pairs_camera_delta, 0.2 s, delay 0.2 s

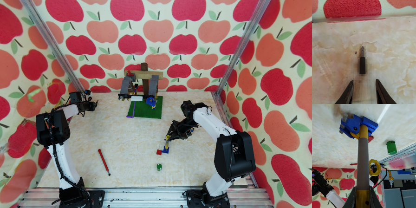R 70 182 703, -66 63 41, 30 72 -62, 19. L -479 9 994, 6 -9 99, 100 6 -6, 36. Camera 798, 0 -65 -76

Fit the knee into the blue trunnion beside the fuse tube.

R: position x=+0 y=+0 z=+0 rotation rx=+0.0 ry=+0.0 rz=+0.1 grip=-19 | L: position x=+1 y=-3 z=+21 rotation rx=+0.4 ry=-0.2 rz=-0.8 grip=+1
